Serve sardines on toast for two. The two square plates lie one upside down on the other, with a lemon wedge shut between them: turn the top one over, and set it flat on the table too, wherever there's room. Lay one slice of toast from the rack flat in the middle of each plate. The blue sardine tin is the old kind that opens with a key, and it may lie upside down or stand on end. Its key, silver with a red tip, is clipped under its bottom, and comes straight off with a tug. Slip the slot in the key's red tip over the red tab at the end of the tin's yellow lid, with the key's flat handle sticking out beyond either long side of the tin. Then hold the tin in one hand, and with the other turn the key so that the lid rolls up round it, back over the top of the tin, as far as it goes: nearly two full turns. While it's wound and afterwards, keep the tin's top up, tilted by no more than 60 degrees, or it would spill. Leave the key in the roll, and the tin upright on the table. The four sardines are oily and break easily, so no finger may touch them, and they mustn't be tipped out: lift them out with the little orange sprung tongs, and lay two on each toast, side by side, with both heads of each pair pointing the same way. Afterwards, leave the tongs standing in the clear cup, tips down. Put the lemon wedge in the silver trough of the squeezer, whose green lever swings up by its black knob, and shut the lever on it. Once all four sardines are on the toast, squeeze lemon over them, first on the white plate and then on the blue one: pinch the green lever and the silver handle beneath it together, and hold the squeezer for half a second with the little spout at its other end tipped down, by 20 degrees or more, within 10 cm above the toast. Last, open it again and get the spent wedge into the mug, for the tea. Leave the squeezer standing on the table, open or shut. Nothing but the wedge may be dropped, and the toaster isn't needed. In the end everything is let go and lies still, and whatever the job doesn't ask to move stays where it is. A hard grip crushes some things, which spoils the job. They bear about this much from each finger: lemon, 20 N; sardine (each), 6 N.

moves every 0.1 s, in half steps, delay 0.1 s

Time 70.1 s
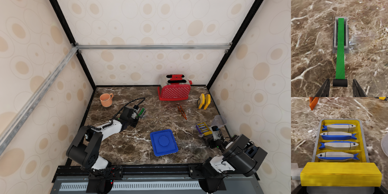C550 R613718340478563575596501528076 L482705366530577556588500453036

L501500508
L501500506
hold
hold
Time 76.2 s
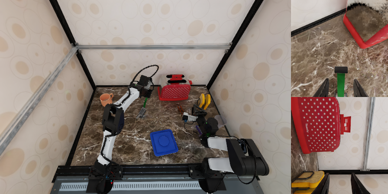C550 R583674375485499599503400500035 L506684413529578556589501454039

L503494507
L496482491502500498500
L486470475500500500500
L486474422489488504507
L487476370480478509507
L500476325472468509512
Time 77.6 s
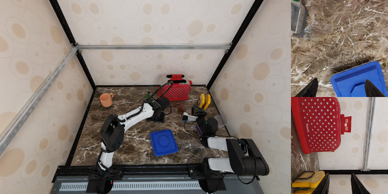C550 R583674375485500599503400500035 L522691349508597521599495488078

L563544347452442507515
L558560385460448509508
L537568411468456510500
L500556447477468512500
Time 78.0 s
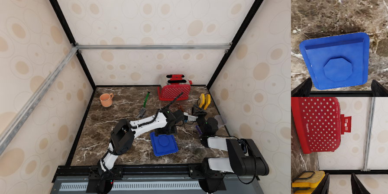C550 R583674375485500599503400500035 L536699329505600504599495509093

L483540472486478512500
L476520487492486509500
L473516491494492509500
L471514491494496509500
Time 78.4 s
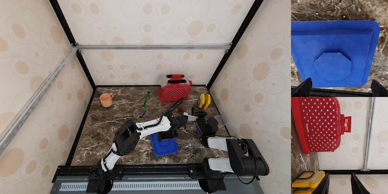C550 R583674375485500599503400500035 L537703327504600501598496517093

L473510493494496509500
L473508491494498509500
L473506491494498509500
L475506491494498509500
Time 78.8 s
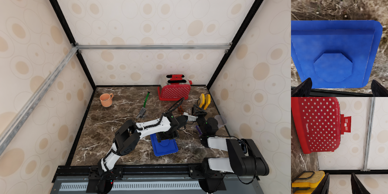C550 R583674375485500599503400500035 L536704327503600500598497518093

L479502494497498508500
L486498497
L490498500
L493496503
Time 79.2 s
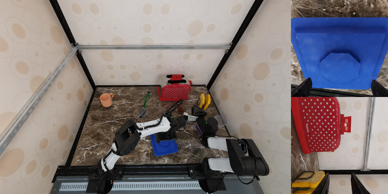C550 R583674375485500599503400500035 L534705326499600499598501519093

L498496502
L500494502
L502494500
L502494500
L502494500
L502494500
L502494500
L502494500
L502494500
L502496500
L502506502
L501514504
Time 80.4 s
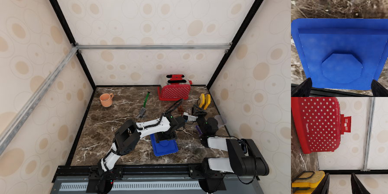C550 R583674375485500599503400500035 L533704326499600498598501519093

L501522504
L503524507
L506524509
L506526511
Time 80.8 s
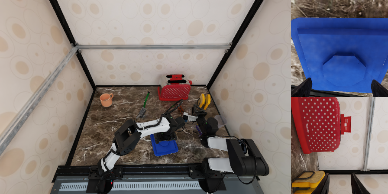C550 R583674375485500599503400500035 L532707325499600498598502519093

L506524511
L504524509
L504522509
L505520507
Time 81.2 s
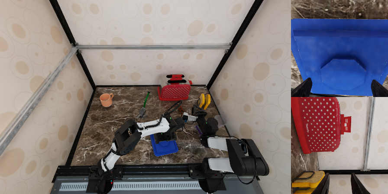C550 R583674375485500599503400500035 L533708326500600499598501519093

L503518507
L503518507
L501518506
L501516506
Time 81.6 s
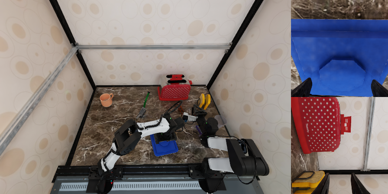C550 R583674375485500599503400500035 L533708326500600499598500519093

L501516506
L499514504
L500514502
L498514500
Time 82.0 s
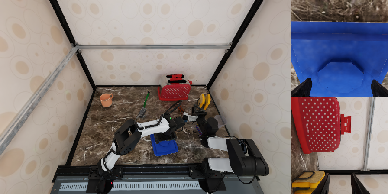C550 R583674375485500599503400500035 L533709327501600499598499520093

L498512500
L498506500
hold
hold
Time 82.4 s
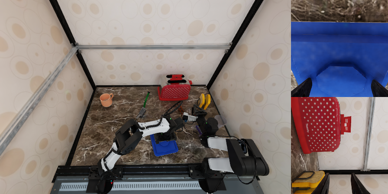C550 R583674375485500599503400500035 L533710327500600499598500519093

hold
L500498500500500500467
L500498500500500500467
L500498500500500500482
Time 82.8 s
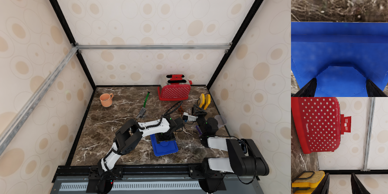C550 R583674375485500599503400500035 L533710327500600499598501519070

L500498500500500500491
L500498500500500500491
L500498500500500500491
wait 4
L492480497499500504490
L485460493497500506490
L484426511504508503490
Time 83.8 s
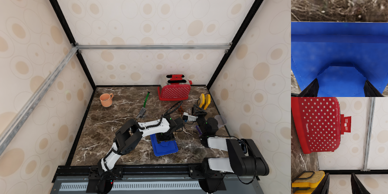C550 R583674375485500599503400500035 L532710326498600498598502519070

L486396532509518498490
L472382574518544491490
L454376605525564488490
L437374623529582487490
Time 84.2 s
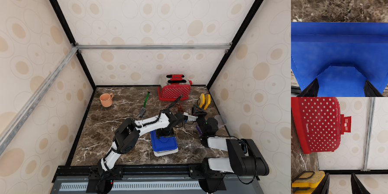C550 R583674375485500599503400500035 L529699335499600502600501505070

L435370630533592488490
R477498490503492496500 L445370624535600484490
R455496481503484492500 L452372617535604484490
R410498459509468485500 L459382602533598486490
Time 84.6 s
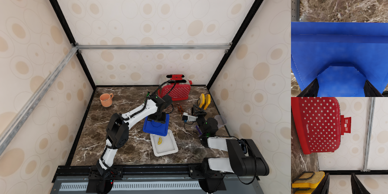C550 R581674374482500598503400500035 L517685356507599513594498466070

R380498443513458476500 L469388590531590485490
R358502431514450470500 L486412563525572486490
R355496429518450469500 L498436542520556489490
R356494431520450467500 L511464518512538492490
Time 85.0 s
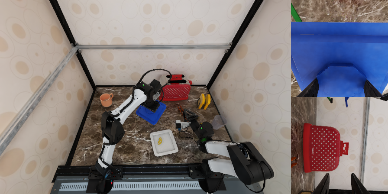C550 R558674363456498590493400494035 L509671370515596522578502437070

R358500431518452467500 L519480506506524491490
R378500445518460469500 L524486500504516491490
R394496458517466473500 L526484501504510489490
R428492491514482480500 L526482503504506489490
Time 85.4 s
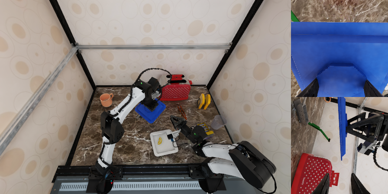C550 R536674351432498573483403482035 L508671370515597521572503431070

R453496514508492487500 L526482505504504489490
R478502520504500491500 L521484506504504489490
R491502517503502494500 L515488505504502491490
R496496511 L512494502503502494490
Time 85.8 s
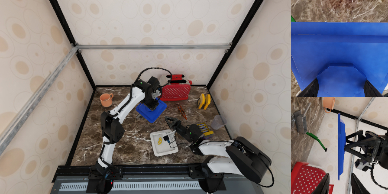C550 R531674351428500570480404479035 L510670370519596521571501430070

R496496511 L508494503
R496496511 L504496501
R496496511
R498494510
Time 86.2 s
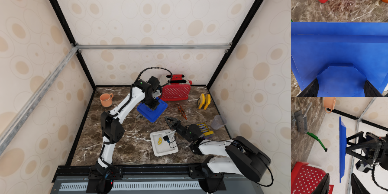C550 R531674352428500570479405479035 L511669371521595522571501430070

R499492506
R501492504
R502496502
hold
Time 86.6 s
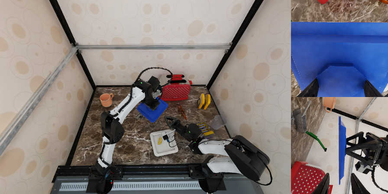C550 R530674352429500570478405478035 L511669371521595522571501429070

hold
hold
hold
hold
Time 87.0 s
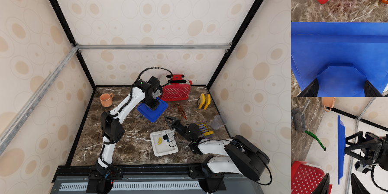C550 R530673352429499571479405477035 L511669371521595522571501429070

R488502510
R478502520
R475500524
R478496520
R483494515
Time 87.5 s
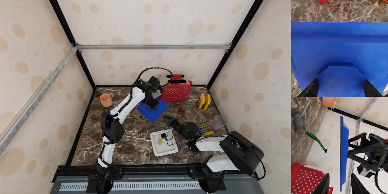C550 R527674356429500571478405478035 L511669371521595522571501429070

R483498513
R486498512
R486498512502498500500
R488496510
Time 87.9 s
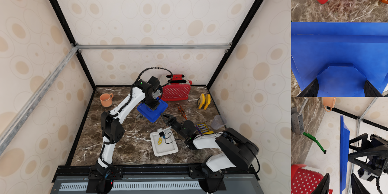C550 R525674358429500571478405478035 L511670371521595522571501429070

R488496508502498500485
R491498504502498500485
R494500501502498500491
R494500499
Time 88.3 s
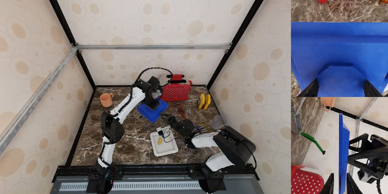C550 R524674360429499571478405477021 L511670371521595522571501429070

R496498499
R496498497
R496500497
R496500497
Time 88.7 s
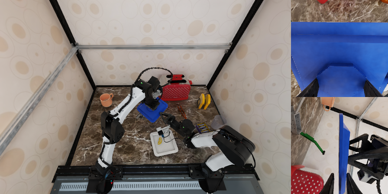C550 R524674360429499570479405477020 L511670371521595522571501429070

hold
hold
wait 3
R500500500500500500479
R500502500500500500479
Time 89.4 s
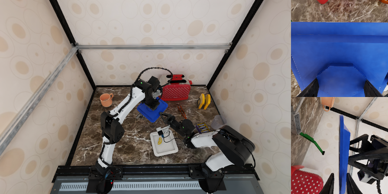C550 R523674359429499570479405476006 L511669371521595522571501429070

R500502500498500500493
hold
hold
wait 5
L500500500498500500517
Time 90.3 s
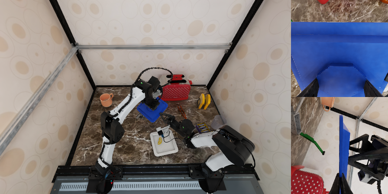C550 R523674360429499570479405477003 L511669371521595522571501429070

L500500500498500500517
L500500500500500500513
R500484500506500503497
R500478498507500505497
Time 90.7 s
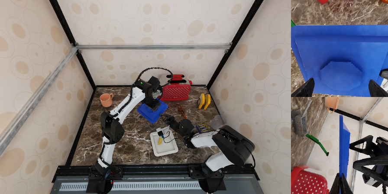C550 R523677359429503570476405480003 L511669371521595522571501429085

R500478498507500505497
R500478500507500505497 L495484495
R500480500507500505497 L490466490
R500480500507500505497 L476450467500496500500
R500486500505500505497 L461444446500492500500
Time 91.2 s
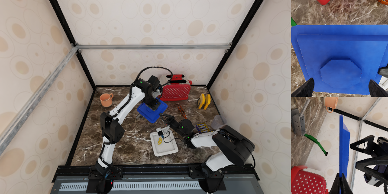C550 R523675359429501570477405478003 L511665370522595524571501429085

R500492500 L453472426504486499490
L449500422507480495490
R506508503487500506497 L450530418509476498487
R509516504475500512497 L458536429511474496493
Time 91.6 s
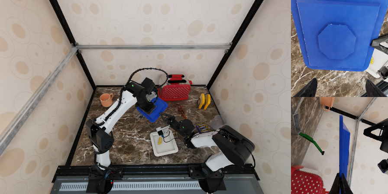C550 R523674359429498570479405476003 L501661354522595524575500434073

R517520507452502528497 L468546433513472496489
R523526508434500541497 L476552433511470496492
R528528511417500552497 L496554444511470496500
R530532512410500557497 L513554460511470496500
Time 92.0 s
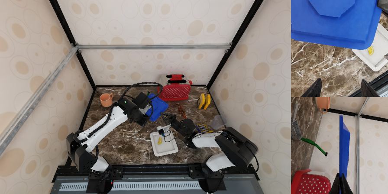C550 R526672360429500571496400497003 L495668338520594529581500441062

R527532509406500560497 L531554477509472496493
R525532507403498563497 L539556485509474498493
R523528508403498565497 L544552492509476498500
R523524508405500566497 L548552495509478498500
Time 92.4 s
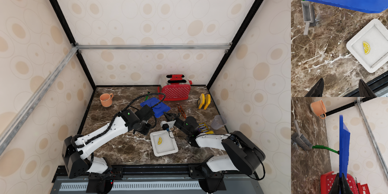C550 R531673361429507570526410535003 L500675331520592532585500448055

R521520510405500566497 L547558497506478499500
R521516510406500568497 L547566497506478501500
R520518512406500568497 L548568495506478503492
R519520510406500568497 L548566493506480503492
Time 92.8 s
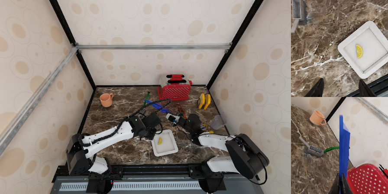C550 R535674363428512568552444564003 L508682328520592534588498453052

R517522509406500566497 L548564493506480503500
R516524511406500566497 L546566492506480503500
R516530513406502566497 L544568492508480503492
R516538515406502566497 L544570492508480503492
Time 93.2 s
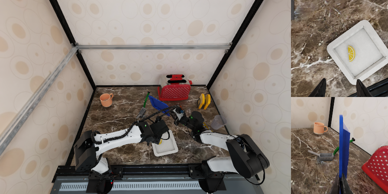C550 R539673366425513565565491576003 L517688324520591535591497458044

R513550517405504566497 L544570492508480503500
R513548519406504566497 L546570494506480501500
R511544520408506567497 L539578509506482501500
R510540524411508565497 L532584524508484501500
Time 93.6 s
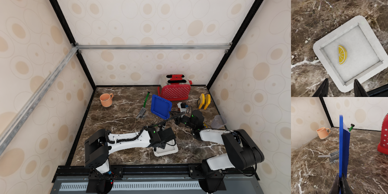C550 R542681368424518562563543565003 L524697321518592536593496463040

R508544524411508565497 L515576529507488505500
R508550524411508565497 L497568526506492509500
R508556524411510563497 L489550518506494511500
R508558524411510563497 L487536516506494509500
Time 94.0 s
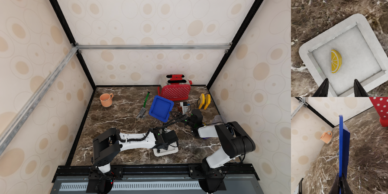C550 R544689372422521559547581534003 L528704323518591537594496465040

R508550522418510556497 L485532516506496509500
R509546520425508551497 L483532515506496511500
R508536514442508538497 L481532515506494511500
R506532509454506528497 L481532515506494511500
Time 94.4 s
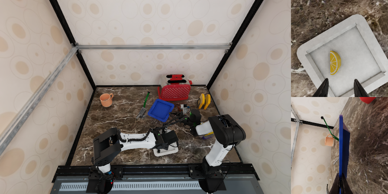C550 R545696376421522557526597500003 L528705323518591538594496465040

R504524503470502519497 L482528511504496511500
R504520503480500511497 L488518508502498509500
R504518503487500506497 L495504505
R504518501489498502497 L500500502
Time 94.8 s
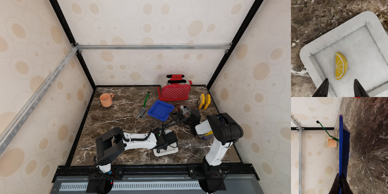C550 R545697376420521556519598490003 L526708325513591540594501467040

R504518501491498502497
R504518501492498501497
R504518501492500501497
R502514498
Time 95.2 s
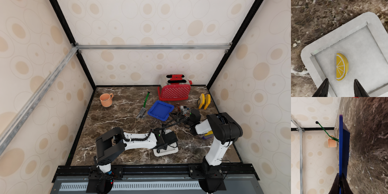C550 R545698376420521556518598489003 L525708325513591540594501467040

R500510498
R500508498
R500506498
R500504500
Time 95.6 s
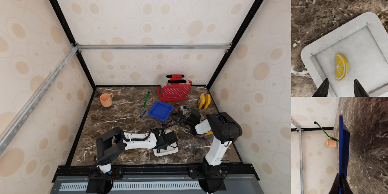C550 R545698376420522555518598487003 L525708325513591540594501467040

hold
hold
hold
hold
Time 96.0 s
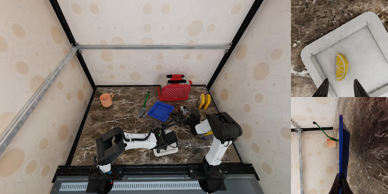C550 R545699376420523555518597486003 L525708325513591540594501467040

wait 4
R498516500
R494534499500498498497
R492546499499498496497
R492544501
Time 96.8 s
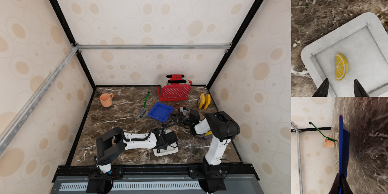C550 R545705376420526554519596482003 L526708325513591540594501467040

R495524505509500496497
R495514505511500498497
R502516500505500493514
R511518498500502490507
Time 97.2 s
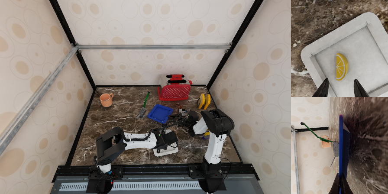C550 R545708377420525554520597484004 L526708325513591540594501467040

R507524495493502484500
R503530492488500479500
R501528494486500475509
R505524495486502475509
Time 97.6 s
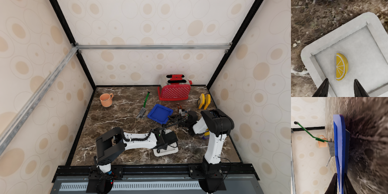C550 R546711376421532552526595481013 L526708325513591540594501467040

R503528492485502473506
R502534488483502472500
R520518477486502479500
R539496466491502484500
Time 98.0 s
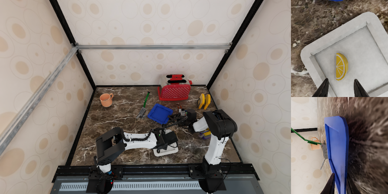C550 R546714377425542551534591476018 L526708325513591540594501467040

R553478457494502489500
R560474448494500491500
R538494450491496494500
R515514454487494496500
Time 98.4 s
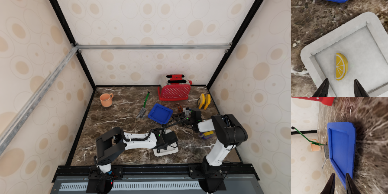C550 R555705375428542555537590478018 L526708325513591540594501467040

R499530459484494497500
R497530463486494497500
R498524467488496498500
R498522469490496498500
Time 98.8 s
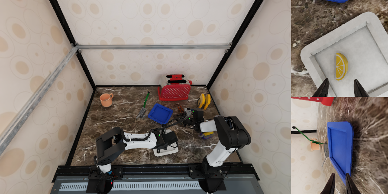C550 R555707373428544553537590476018 L526708325513591540594501467040

R499518473492498499500
R499506486
R499498496
R498492502
